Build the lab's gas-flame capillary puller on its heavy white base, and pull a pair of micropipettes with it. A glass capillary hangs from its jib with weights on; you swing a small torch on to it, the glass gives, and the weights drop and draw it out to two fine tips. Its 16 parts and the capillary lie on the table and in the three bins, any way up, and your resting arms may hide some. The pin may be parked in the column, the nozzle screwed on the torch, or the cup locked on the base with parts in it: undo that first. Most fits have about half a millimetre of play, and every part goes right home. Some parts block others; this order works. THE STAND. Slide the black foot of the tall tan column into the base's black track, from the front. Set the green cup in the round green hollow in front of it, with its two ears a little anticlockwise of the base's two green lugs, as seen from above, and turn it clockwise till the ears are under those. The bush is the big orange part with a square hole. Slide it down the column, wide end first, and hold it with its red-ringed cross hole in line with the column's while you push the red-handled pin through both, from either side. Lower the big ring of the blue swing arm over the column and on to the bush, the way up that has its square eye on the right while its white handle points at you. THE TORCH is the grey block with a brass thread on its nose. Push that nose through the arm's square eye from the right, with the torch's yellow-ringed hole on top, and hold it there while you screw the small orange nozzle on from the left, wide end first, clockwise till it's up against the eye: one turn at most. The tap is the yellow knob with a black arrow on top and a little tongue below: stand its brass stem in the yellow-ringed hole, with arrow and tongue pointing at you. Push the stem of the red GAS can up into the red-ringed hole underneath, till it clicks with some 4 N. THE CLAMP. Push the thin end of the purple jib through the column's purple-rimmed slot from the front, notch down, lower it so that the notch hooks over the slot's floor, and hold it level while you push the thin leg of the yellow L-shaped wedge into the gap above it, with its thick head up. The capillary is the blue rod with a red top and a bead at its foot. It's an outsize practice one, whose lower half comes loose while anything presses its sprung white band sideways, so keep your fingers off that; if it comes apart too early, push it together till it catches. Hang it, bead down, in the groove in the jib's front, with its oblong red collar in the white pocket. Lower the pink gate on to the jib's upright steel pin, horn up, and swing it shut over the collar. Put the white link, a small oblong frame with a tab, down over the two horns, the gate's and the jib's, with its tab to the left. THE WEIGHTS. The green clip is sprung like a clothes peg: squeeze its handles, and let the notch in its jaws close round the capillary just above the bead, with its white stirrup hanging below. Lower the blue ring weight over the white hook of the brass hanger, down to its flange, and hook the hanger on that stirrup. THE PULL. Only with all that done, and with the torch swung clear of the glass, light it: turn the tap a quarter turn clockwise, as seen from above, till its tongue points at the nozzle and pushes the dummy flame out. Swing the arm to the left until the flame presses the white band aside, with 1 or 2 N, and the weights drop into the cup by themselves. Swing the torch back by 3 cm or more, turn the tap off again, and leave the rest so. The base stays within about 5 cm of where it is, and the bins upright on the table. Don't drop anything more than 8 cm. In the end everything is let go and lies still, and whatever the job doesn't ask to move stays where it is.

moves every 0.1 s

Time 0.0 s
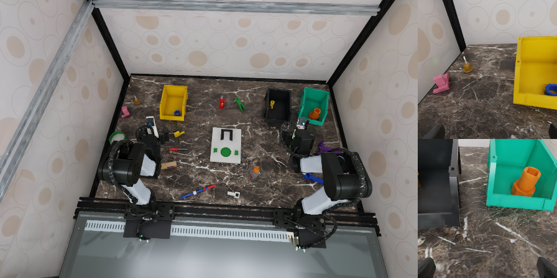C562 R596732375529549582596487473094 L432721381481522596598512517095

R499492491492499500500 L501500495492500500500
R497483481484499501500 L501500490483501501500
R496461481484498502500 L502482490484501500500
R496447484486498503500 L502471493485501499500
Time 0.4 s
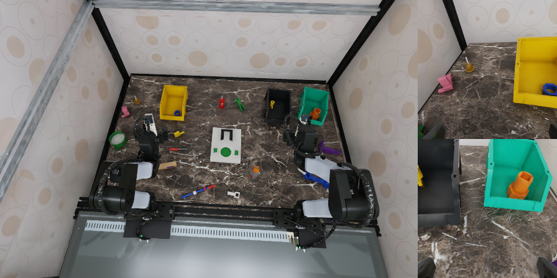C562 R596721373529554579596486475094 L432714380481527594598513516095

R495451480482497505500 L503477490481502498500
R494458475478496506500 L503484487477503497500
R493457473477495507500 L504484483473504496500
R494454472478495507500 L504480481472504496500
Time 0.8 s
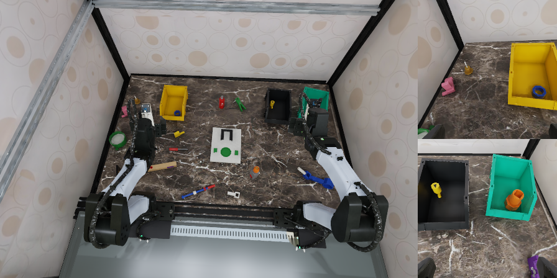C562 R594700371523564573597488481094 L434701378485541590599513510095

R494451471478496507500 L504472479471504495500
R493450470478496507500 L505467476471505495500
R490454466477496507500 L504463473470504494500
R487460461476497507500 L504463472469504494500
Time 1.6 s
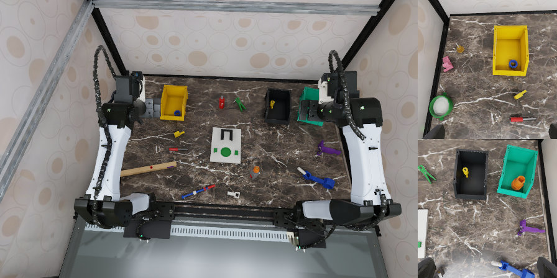C562 R584663357508583555600495493094 L439669370498576565600505497095

R477482468488497505500 L522488456475502496500
R490496477490500503500 L514492467481501497500
R499508483491502502500 L508497476487500499500
R500507489494502501500 L506496484491500499500
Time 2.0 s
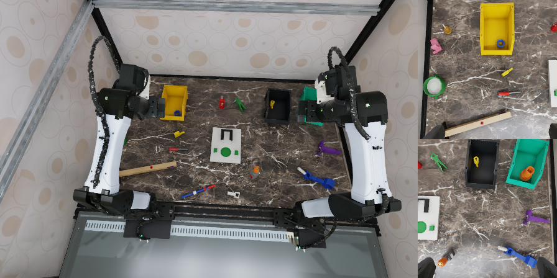C562 R580659352504587549600498496094 L445665363502585552600502494095

R500503493496501501500 L506494488494500499500
R499502494497501501500 L505492491496500499500
R500501496 L505492493497500499500
R500500498 L505492494497500499500
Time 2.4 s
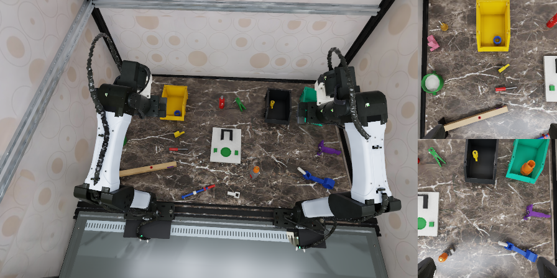C562 R580660350504588546600498495094 L446662362503586550600501493095

L505492495497500499500
L504494495
L502497494
L500499494
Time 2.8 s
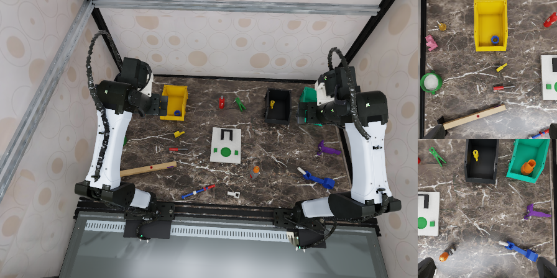C562 R580660350504588546600499495094 L448661362504587549600500492095

L500499495
L500498496
L500498496
L500498497
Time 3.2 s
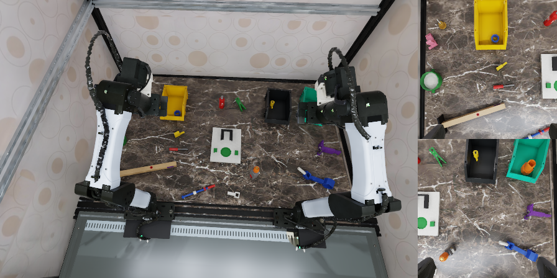C562 R580660350504588546600499495094 L447661361504587549600500493095

L500499498
hold
hold
hold
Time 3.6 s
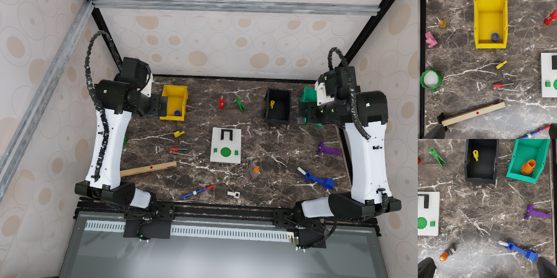C562 R580660350504588546600499495094 L447661360503588548600500493095

hold
hold
L498506498499505502460
L495513496498511504460
L492519494496515506468
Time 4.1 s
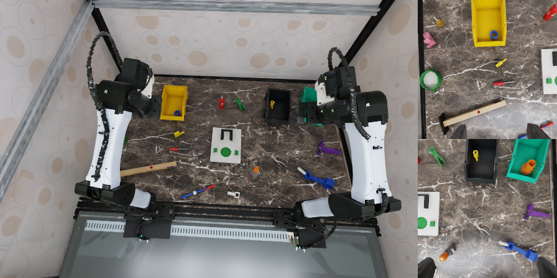C562 R580660350504588546600499495094 L447663359504589545599501488053

L490521493496518507488
L487524491496520508494
L484530488495522509500
L487524490497517508500
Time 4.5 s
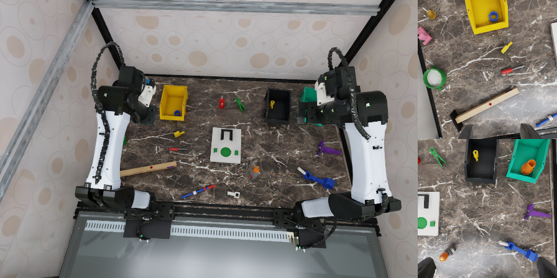C562 R580660350504588546600499495094 L442672356504593537596507472044

L486525490496518508500
L484527490496520509500
L485524491496516507500
L485526490495517508500
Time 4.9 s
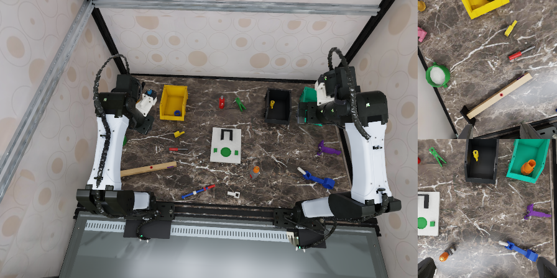C562 R580660350504588546600499495094 L438680352502595530590512458044

L484529489495519508500
L486525490496516507500
L484527488495517508500
L482529489495519509500
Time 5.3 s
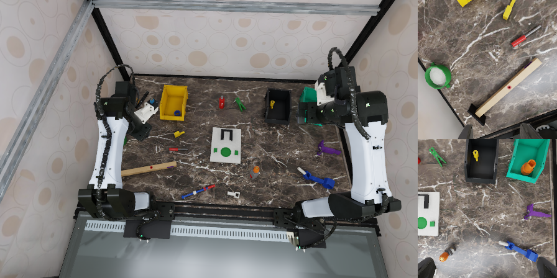C562 R580660350504588546600499495094 L434688349500597524582514444044

L484525489495515508500
L482528488494516509500
L480530488493518510500
L482527488494514509500
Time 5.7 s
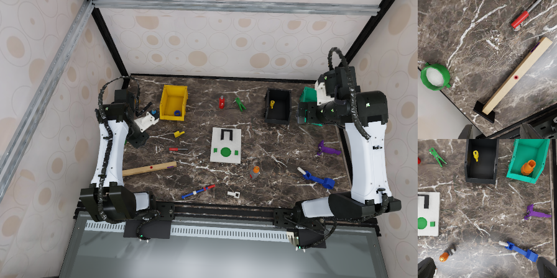C562 R580660350504588547600499495094 L429697346496599517572514432044

L481529487493516509500
L479531487493518510500
L482526487494515509500
L480528486493516510500
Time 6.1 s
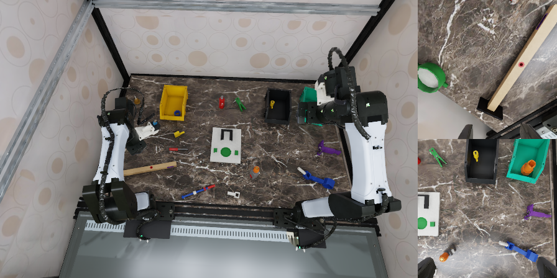C562 R580660350504588547600499495094 L424706343491599511560514421044

L478530487493518511500
L481526487493514509500
L480528486492516510500
L478530486492518510500
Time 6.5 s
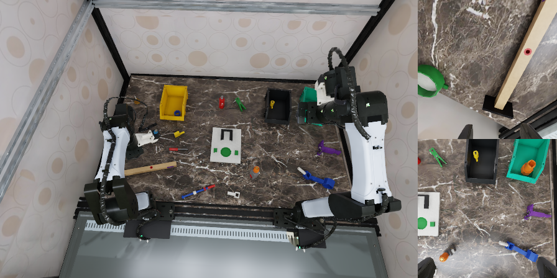C562 R580660350504588547600499495094 L419714340485599507547513413044

L482528485492514509500
L481527485492515509500
L481525488493515509500
L481527486492514509500
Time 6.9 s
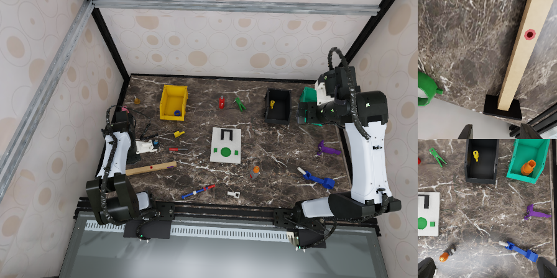C562 R580660350504588547600499495094 L414722337478598503533510406044

L485524484491512507500
L488520484492509506500
L491518484492506504500
L493517483492505503500
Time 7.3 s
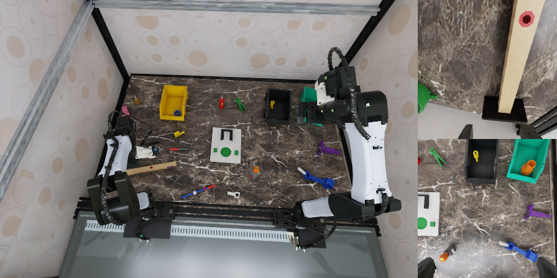C562 R580660350504588547600499495094 L411727335474596501525508404044

L494515483492504503500
L495515483492503502500
L495514482492502502500
L495514482492502502500
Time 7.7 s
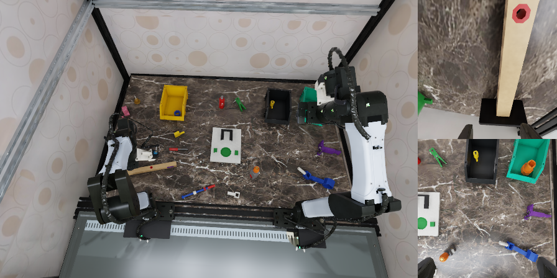C562 R580660350504588547600499495094 L410729334472596499522506403044

L496513482492502502500
L497511484493502501500
L497509485494501501500
L497508486494501501500
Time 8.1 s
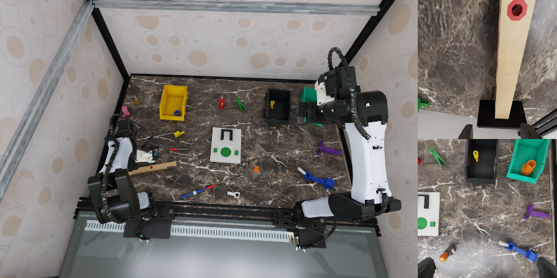C562 R580660350504588547600499495094 L410730333471596499521505402044

L498507485494500501500
L498507485494500500500
L499507485494500500500
L499506487495500500500
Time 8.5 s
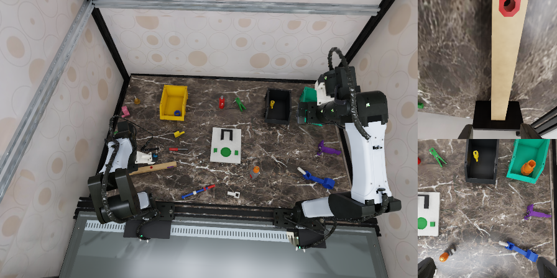C562 R580660350504588547600499495094 L409732331471596496521503402044

L500503492497501500500
L500501495
L500500497
L500500498
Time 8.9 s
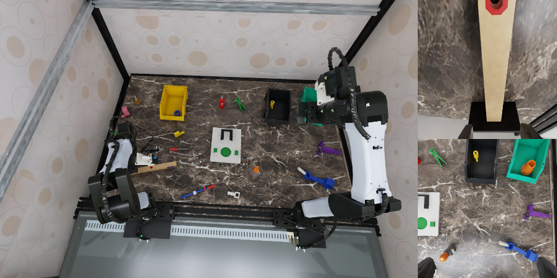C562 R580660350504588547600499495094 L409732330471596495520501402044

hold
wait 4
L498502501
L496505502501500501500
L495508502
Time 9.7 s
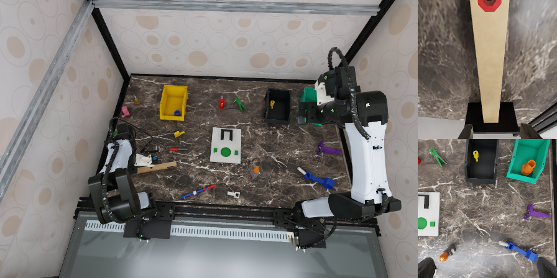C562 R580660350504588547600499495094 L409733329471596494520500402044

L495510503
L494510504
L494510504
L495510504
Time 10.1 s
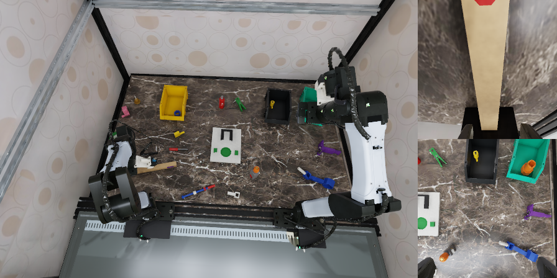C562 R580660350504588547600499495094 L407736328471595494521500402044

L495510504
L495510505
L495510505
L496510505
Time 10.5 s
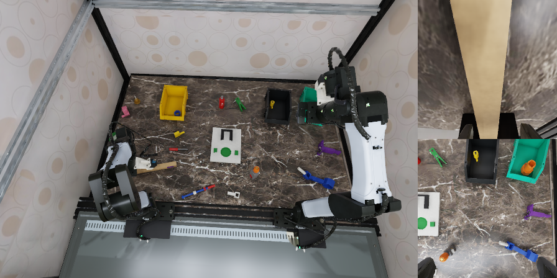C562 R580660350504588547600499495094 L407739328471595494520500402044

L496510505
L496507505
L497507504
L497508502500500501500
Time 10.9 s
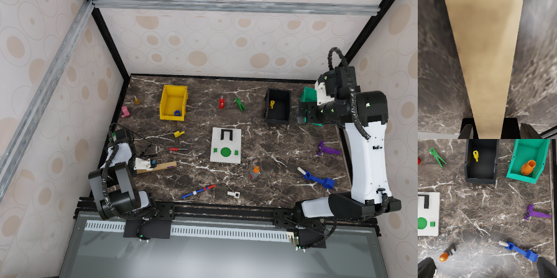C562 R580660350504588547600499495094 L406741328471595494520500402044

L498509500
L498507501
L498504503
L498502504
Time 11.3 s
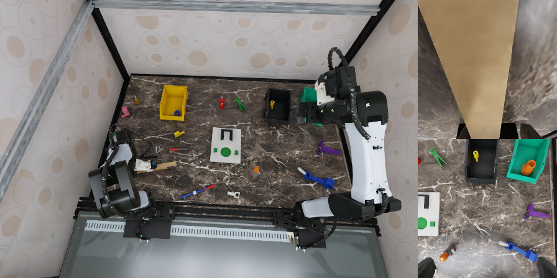C562 R580660350504588547600499495094 L406742327470595493520500402044

L498502503
L498502503
L498502502
L499501502
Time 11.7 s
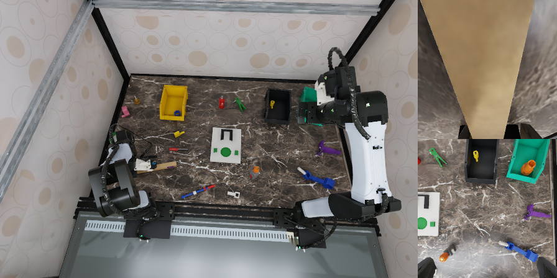C562 R580660350504588547600499495094 L405743328470595493520500402044

hold
hold
hold
L500500500500500500460
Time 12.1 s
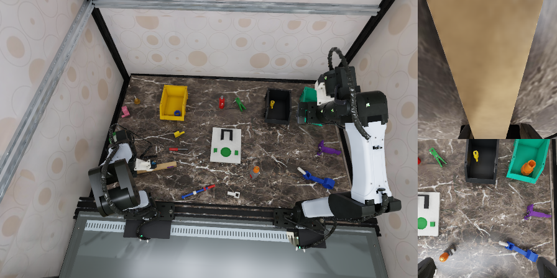C562 R580660350504588547600499495094 L405743328470595494520500402034

L500500500500500500460
L501500499499500500477
L501500499499500499481
L501500499499500499481
L501500499499500499481
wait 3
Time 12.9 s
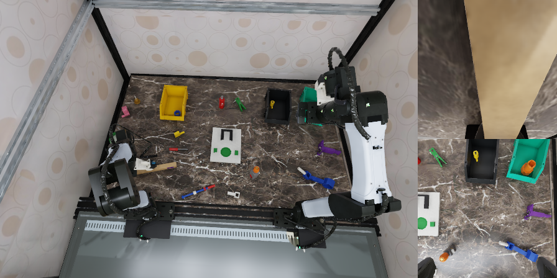C562 R580660350504588547600499495094 L405743329470595494520501402020

hold
hold
L503486494497500499490
L505472489495500499490
L502459497499500500490
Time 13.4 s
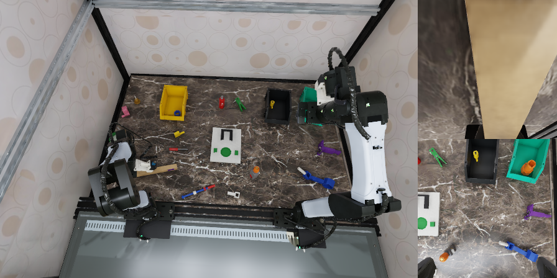C562 R580660350504588547600499495094 L406740325472595488520494402020

L496449512506500503490
L494461515508500503490
L496476511506500503490
L499489504504500502490
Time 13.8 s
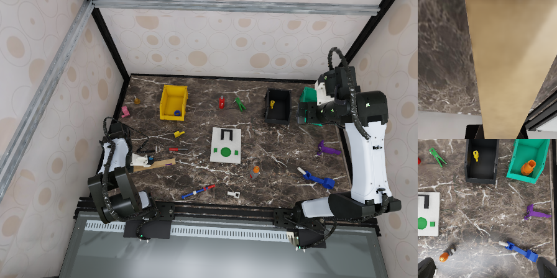C562 R580660350504588547600499495094 L405731328471595491520497402020

L499492504504500502490
L498491507505500502490
L497491508506500502490
L497492508505500502490
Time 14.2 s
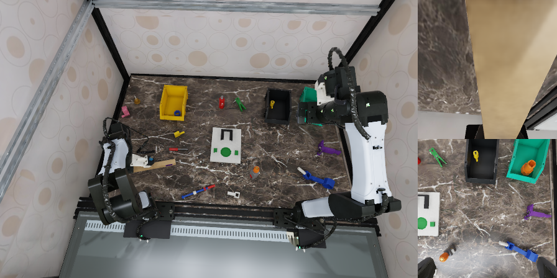C562 R580660350504588547600499495094 L406730327471595491520497402020

L498494507504500502490
L498496506503500502490
L498497505
L498498504
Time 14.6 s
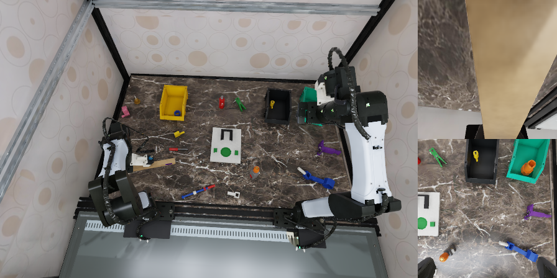C562 R580660350504588547600499495094 L405729328470595493520499402020

L498498504
L499499502
hold
hold
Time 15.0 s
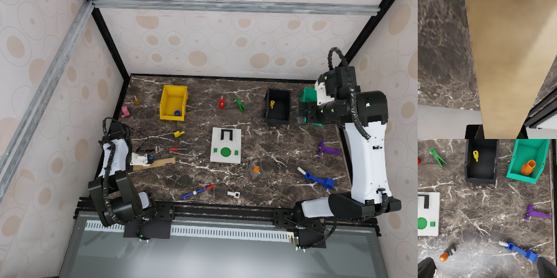C562 R580660350504588547600499495094 L405729328470595494520500402020

hold
hold
hold
hold
R493506503500495503500 L511500503501500494490
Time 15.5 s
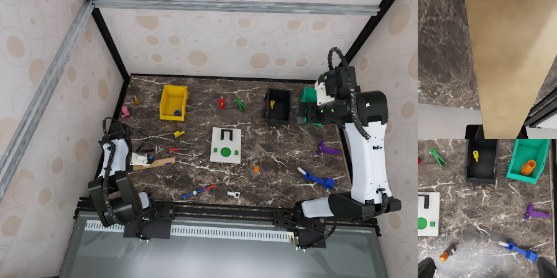C562 R580660350504588547600499495094 L405729328469595494521500402020

R486512506499491505500 L522499506503499489490
R480516509499487507500 L531499509504499484490
R477515511500486509500 L538499508504498480490
R475519511499484510500 L544498510504498477490
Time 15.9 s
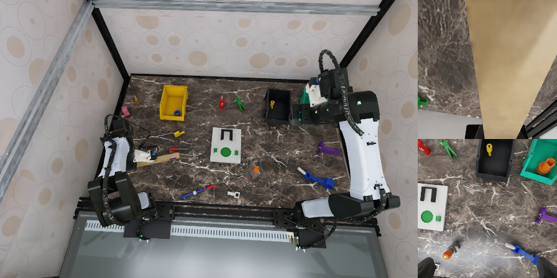C562 R575667353494590543600504505094 L412727332479598499521503402020

R473525511497482511500 L549497513505499475490
R477521509497485510500 L543497512505499477490
R476523510497484510500 L545497513505500476490
R474526511496483511500 L548496514505500475490
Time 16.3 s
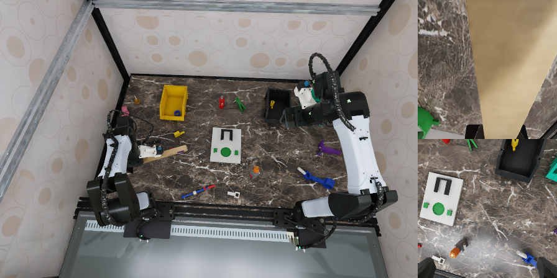C562 R569674355481591537597513519094 L422726336495600505521506402020

R476525509496485509500 L544496513504500477490
R475528510495484510500 L547495515505500476490
R473528509495483511500 L549494517505500474490
R475525507496484510500 L545495516505500476490
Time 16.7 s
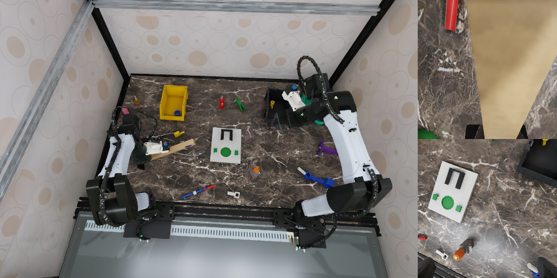C562 R563684358469591528593522531094 L433724340511599509521507402020

R474527507495484510500 L547493519506500474490
R472529507494482511500 L550492522507500473490
R476524505495485510500 L546492520507501475490
R475528504493484511500 L549490522508501473490
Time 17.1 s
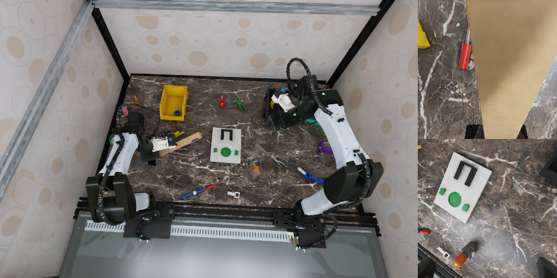C562 R558693361460590518586530541094 L443723344526595514522508403020

R473529503493483511500 L551488524508501472490
R475524502494484511500 L547490521507501473490
R473528501493483511500 L550489521507502472490
R472528499492482512500 L553488522508502470490
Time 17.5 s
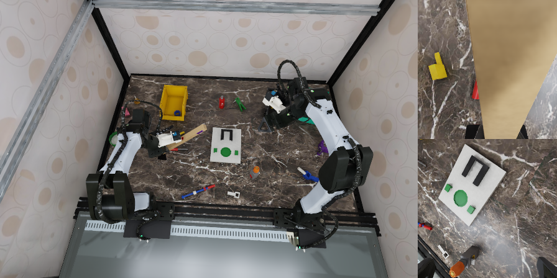C562 R553702364452587507577538551094 L453721350541589521524512404020

R474524498493484511500 L549489519507503472490
R473526498492484512500 L551488518507503471490
R472524499492483513500 L552486519508503470490
R475519499493485512500 L548486517508504472490
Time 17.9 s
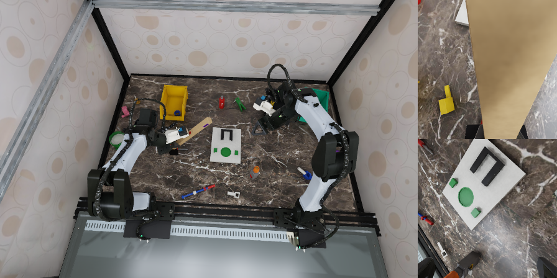C562 R547712366446584493566548558094 L464719354555580526526513404020

R474520500492484512500 L551484517508505470490
R473521499491483513500 L553482518509506469490
R476515497491485512500 L549482515509507471490
R478516493490487510500 L551484510507511472490
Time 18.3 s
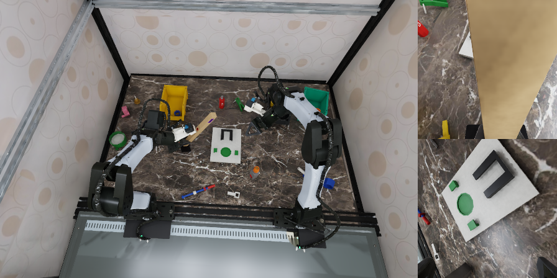C562 R541722370441579482553554565094 L475719358568568528528512405020

R480513490489489509500 L554486507505514473490
R482508492490490509500 L552488503504516475490
R483510493490492508500 L553489500503517475490
R485510493489493507500 L552488500503518475490
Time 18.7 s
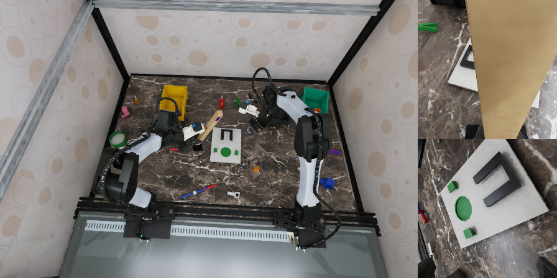C562 R537727372440576474545559567094 L488721360578559520521506402020

R488504491490495506500 L554487500504518474490
R491499489491497505500 L554484499504519473490
R494494485491499504500 L553479501506519472490
R494493486492499504500 L553475502507519472490
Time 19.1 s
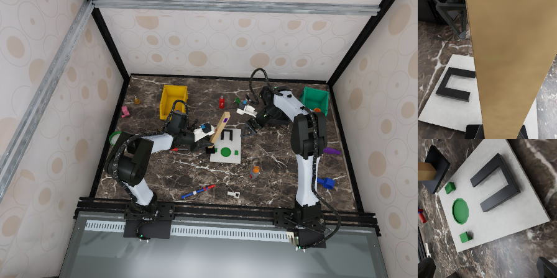C562 R536730373440575471542560568094 L501727359587549508511498401020

R494493487492499504500 L552474503507519473490
R495493487492499504500 L549473502508519473490
R495494488493500503500 L536472500508516477490
R497497491494500502500 L524479498508514481490
